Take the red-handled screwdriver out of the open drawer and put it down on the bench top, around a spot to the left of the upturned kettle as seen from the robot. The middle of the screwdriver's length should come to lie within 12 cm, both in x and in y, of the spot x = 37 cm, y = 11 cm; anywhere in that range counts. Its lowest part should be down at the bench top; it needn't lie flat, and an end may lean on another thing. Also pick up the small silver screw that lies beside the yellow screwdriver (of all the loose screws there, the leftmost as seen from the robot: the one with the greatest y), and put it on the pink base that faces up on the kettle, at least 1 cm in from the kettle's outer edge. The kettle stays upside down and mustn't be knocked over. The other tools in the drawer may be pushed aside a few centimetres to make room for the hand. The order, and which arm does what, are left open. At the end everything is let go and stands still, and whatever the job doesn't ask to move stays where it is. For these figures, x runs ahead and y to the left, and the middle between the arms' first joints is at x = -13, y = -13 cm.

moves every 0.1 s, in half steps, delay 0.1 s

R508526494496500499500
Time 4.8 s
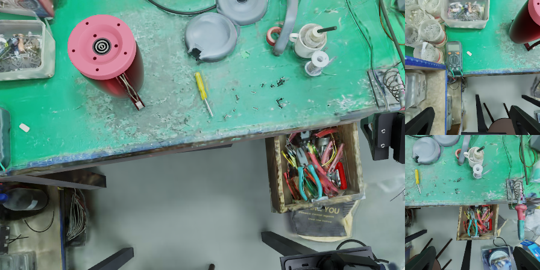C579 R574625278493588547599502512092 L397624261493587549599501512092

R518552489491502497500
R534592480484502492500
R548606476485502488500
R557618475486500485500
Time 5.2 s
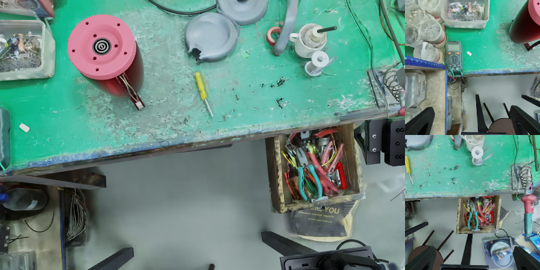C579 R577638276493593536599504510092 L397624261493587549599501512092

R562624479487500483500
R565628482488498481500
R568630486488498479500
R567632489488498479500
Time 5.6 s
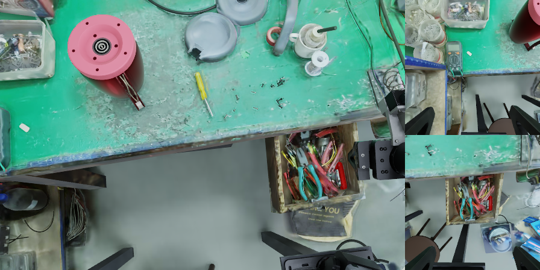C579 R584662269496598521600502507092 L397624261493587549599501512092

R568638494486498478500
R564648499486498480478
R561652502488498481478
R554652510492498480463
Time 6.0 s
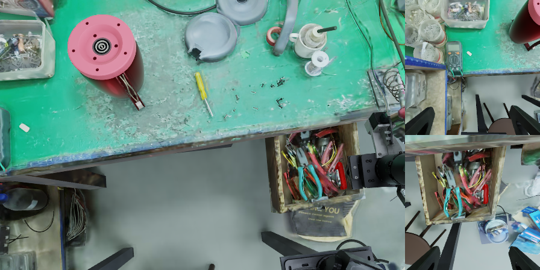C579 R591686264501600508600498507076 L397624261493587549599501512092

R551652518495498479474
R545642524498498480464
R544630526500498481477
R539596528506498483479
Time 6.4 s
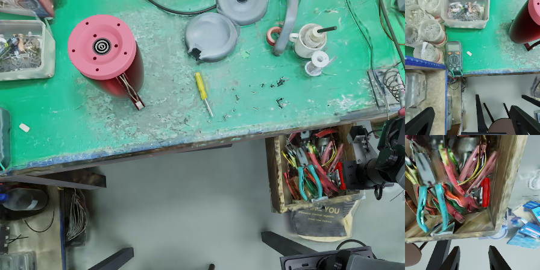C579 R595712262505600498600496508029 L397624261493587549599501512092

R535568527507500486490
R529532521506500487495
R521514512503500491500
R516504503501500492500
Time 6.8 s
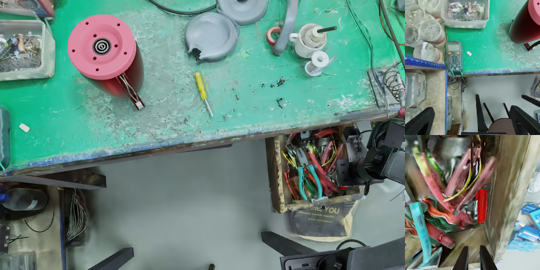C579 R598723265509600500599491508014 L397624261493587549599501512092

R512502496
R510502491
R508504488495500496500
R506504489
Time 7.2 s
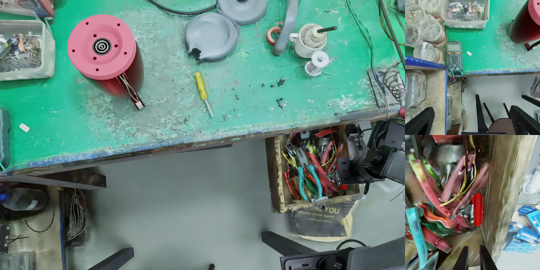C579 R599723266511599502599489507014 L397624261493587549599501512092

R503504491
R501502492
R499502496
R499500496
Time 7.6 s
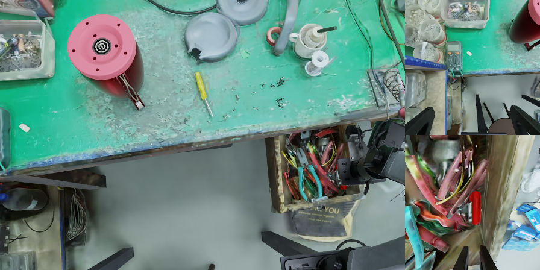C579 R600723266512599501599488508014 L397624261493587549599501512092

R498500495
R497500497
hold
hold
hold
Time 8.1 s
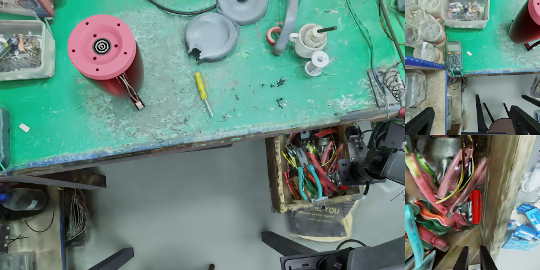C579 R600723265512599500599488508014 L397624261493587549599501512092

R501520503
R501540503500498500500
R502570501501496498500
R505584504503496497500
R509578511506496496500
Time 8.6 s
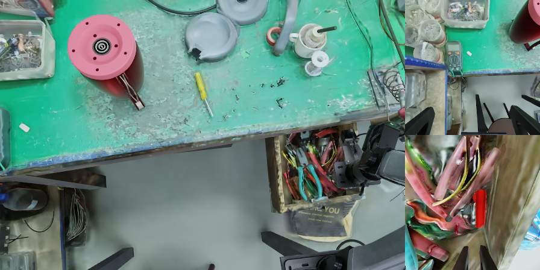C579 R599731263511599497599489509014 L397624261493587549599501512092

R514564520511496493500
R514542526513496494500
R514526528513498494500
R511516523509498493513
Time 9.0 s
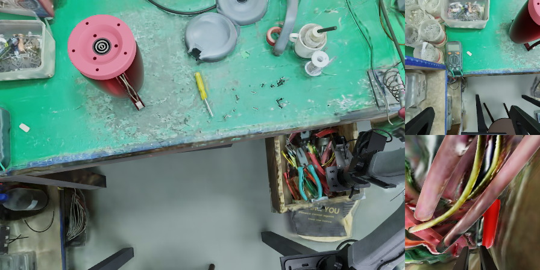C579 R599742262511599497599489511014 L397624261493587549599501512092

R509510518508500490513
R508506520506500489523
R506504519506500489517
R497504516504498493522
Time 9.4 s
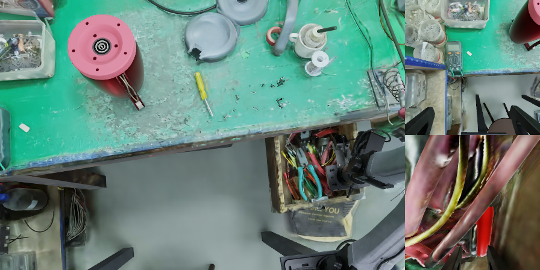C579 R600743263517599499598484508034 L397624261493587549599501512092

R493504514503494497517
R487504514504490501524
R488504515504490501517
R490504516504490501514
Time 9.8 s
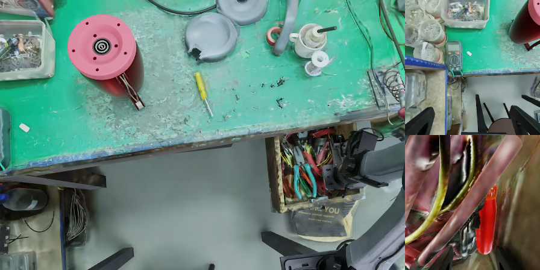C579 R598743263519598498598481507055 L397624261493587549599501512092

R499504516504490501505
R507504517506490496486
R516504516506490489486
R526504517507492475478
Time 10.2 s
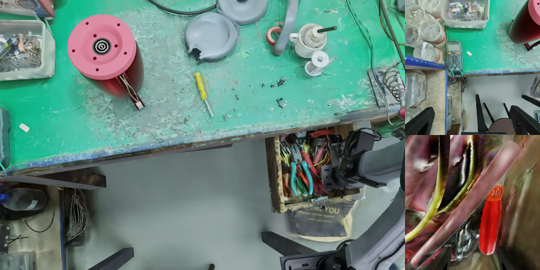C579 R598743264520598499598481509051 L397624261493587549599501512092

R534504512506496464486
R529510508505498468491
R521514512507500475500
R514512513506500483500
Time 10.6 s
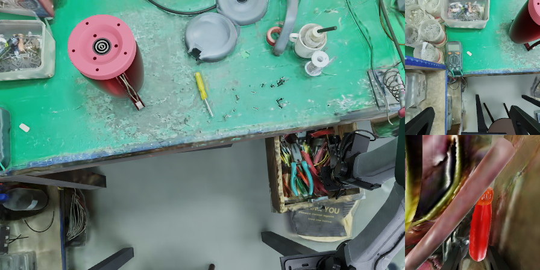C579 R601745264531595500594469511032 L397624261493587549599501512092

R508510513506502489500
R504504514507502492500
R503502516506502494500
R503500516506502496500
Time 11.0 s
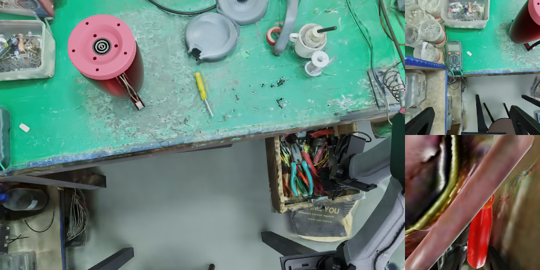C579 R602747264535594501593465512032 L397624261493587549599501512092

R502500513506502496500
R502500511506502496500
R502500511506502496500
R503500510505504498500
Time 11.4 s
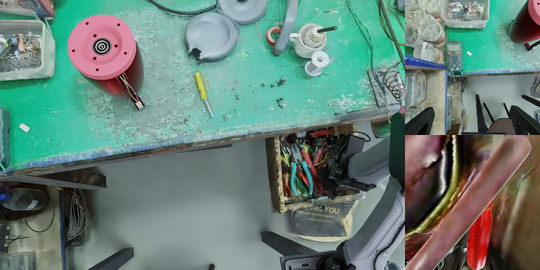C579 R602747264536593502593464512032 L397624261493587549599501512092

R504498508
R502498505
R502498505
R502498505
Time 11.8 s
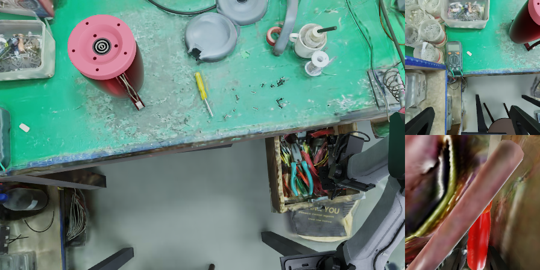C579 R602747265536593502593464510032 L397624261493587549599501512092

R502498505
R502498505
R502498505
R502498505
R502498505
R502498505
R501500503
R501500503
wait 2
R501504498499502502468
R499508496499504504468
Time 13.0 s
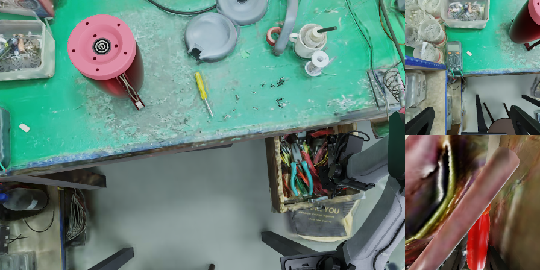C579 R603747265537593503592463510027 L397624261493587549599501512092

R494510494500502506478
R494508494500502506478
R490482492496500505478
R489454490494500504490
R487422487490498511490
R486396485484498516490
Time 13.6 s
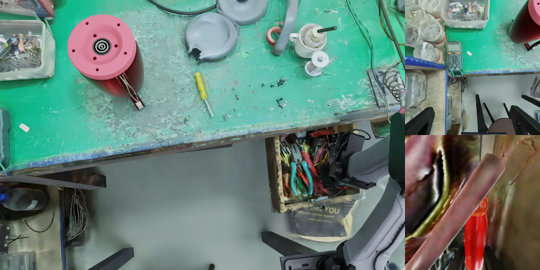C579 R603744266537593502592463510023 L397624261493587549599501512092

R481384470473496529490
R480382455460496541490
R481402419457478544490
R482420388458458543490
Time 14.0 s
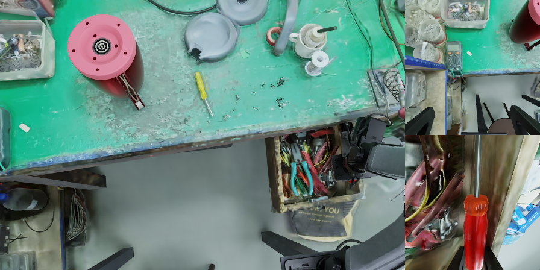C579 R603727269528596498596473511023 L397624261493587549599501512092

R485446353464434532490
R472474336467418533490
R451474348474412533490
R444458379484412535490
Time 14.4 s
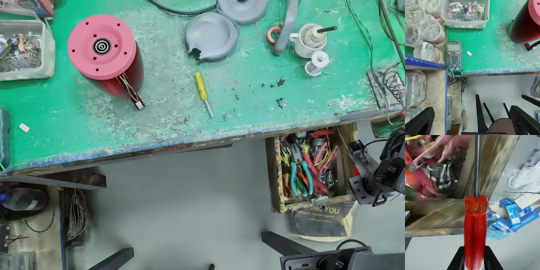C579 R607717251521597490592483535023 L397624261493587549599501512092

R420414437498426537490
R395388468503440539490
R355382478499454546490
R331386480495464551490
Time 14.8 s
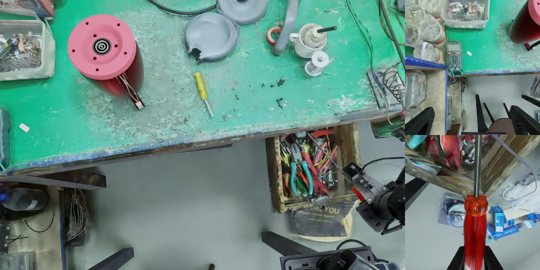C579 R602702245519598499577486562023 L397624261493587549599501512092

R308418474484478552490
R295444469479490550490
R290472466470502545490
R302482468467514540490
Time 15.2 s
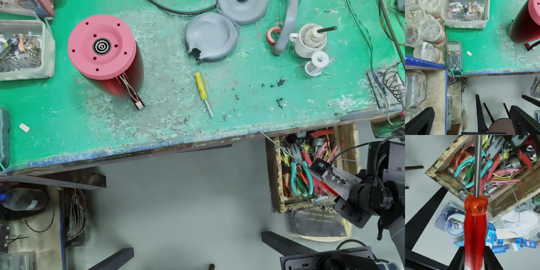C579 R577688250505600503561494579023 L397624261493587549599501512092

R310488475467522535490
R316488481468526531490
R316486487469524529490
R316484494471522528490
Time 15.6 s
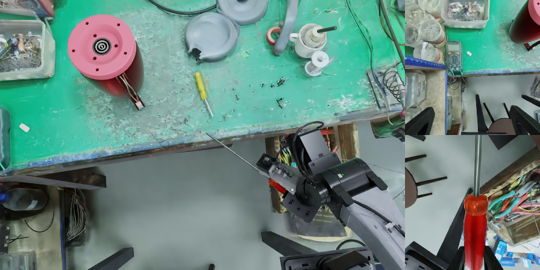C579 R548687251495600492559509580023 L397624261493587549599501512092

R316484500473518529490
R313484501473516529490
R315484502471512528490
R316484500471510528490
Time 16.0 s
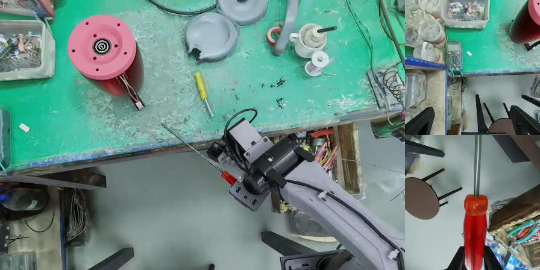C579 R521686255487598486560520577023 L397624261493587549599501512092

R317484498469510528490
R318482494469510528490
R322486494469516529490
R329488492467520527490
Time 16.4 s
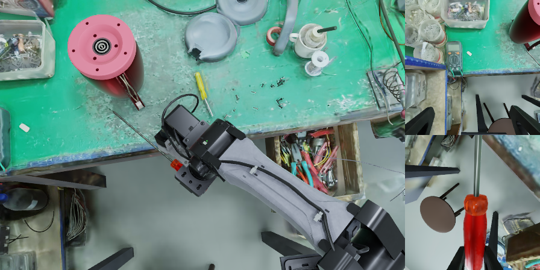C579 R492685260476595481560530574023 L397624261493587549599501512092

R336492492467528529490
R334492496467534529490
R336496498466544533490
R331498505467554535490
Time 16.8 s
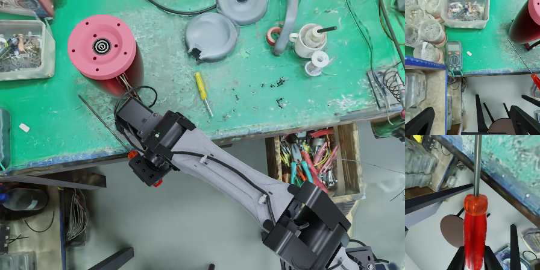C579 R467686264464591479566541563023 L397624261493587549599501512092

R332502510468564538490
R332502514469572540490
R344498516474568540490
R356494520477564536490
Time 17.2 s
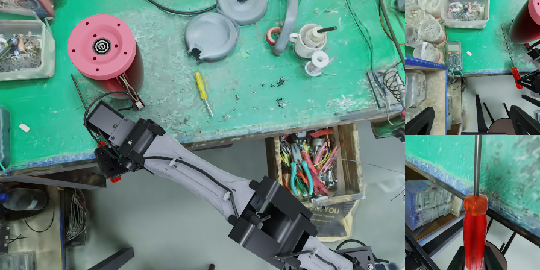C579 R445690267447584486576554536023 L397624261493587549599501512092

R383490527485552531490
R407488529489542526490
R429494533493534521490
R441500535494528517490
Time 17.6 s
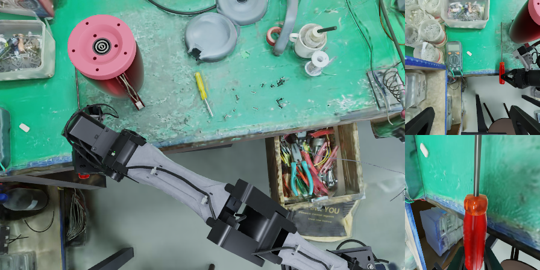C579 R429692270437577497576563512023 L397624261493587549599501512092

R448508533495524513490
R454512531498522512490
R456514529499520510490
R459512528499518510490
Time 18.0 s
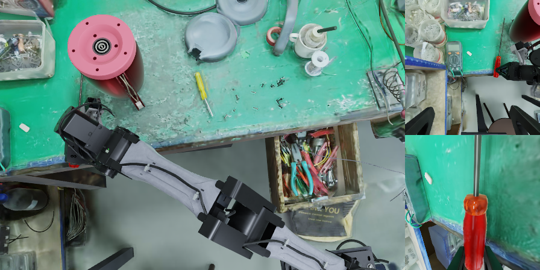C579 R424695277435576506576565500023 L397624261493587549599501512092

R465504515499510510490
R478502503497504508490
R485502495
R486502491498498506490
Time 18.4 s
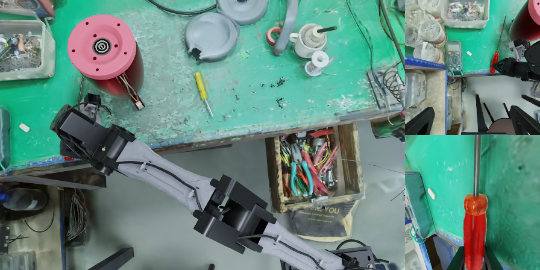C579 R421696280434574511574567495023 L397624261493587549599501512092

R486502491498496506490
R487502489499496504490
R487502489499494504490
R488502492499496504490
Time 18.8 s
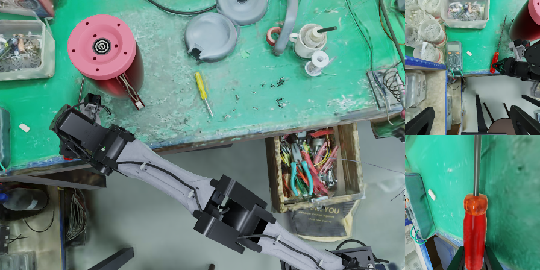C579 R420696280434574511574567494023 L397624261493587549599501512092

R493502491
R494502494
R496502494
R498502495
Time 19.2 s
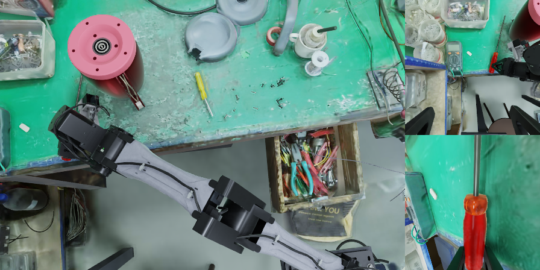C579 R419696280433573512573568495023 L397624261493587549599501512092

R499502496
R499502496
R499502496
hold
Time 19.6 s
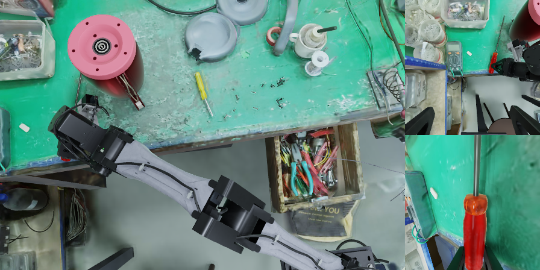C579 R419696280433573511573568495023 L397624261493587549599501512092

hold
R501500498500498500515
R501500498500498500515
R503498499500500500513
R504496501
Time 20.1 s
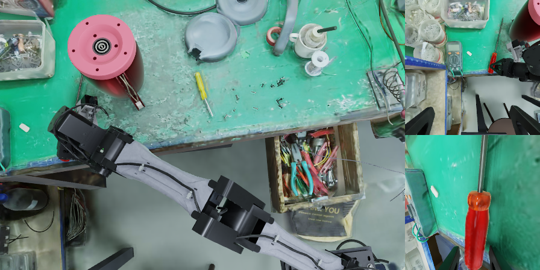C579 R418695279432573510573569495036 L397624261493587549599501512092

R520474498
R537452492499506496500
R568438481492524487496
R594428473485544476500
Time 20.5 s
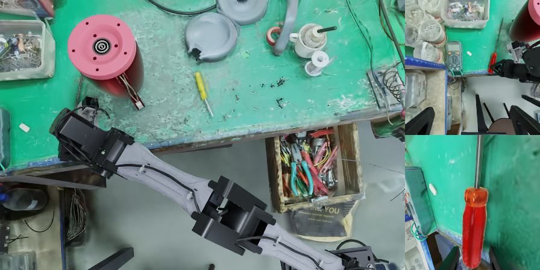C579 R420696278433573509573568494036 L397624261493587549599501512092

R608422474483562471492
R618420477483572464494
R651438499481574457492
R685458517479572450494
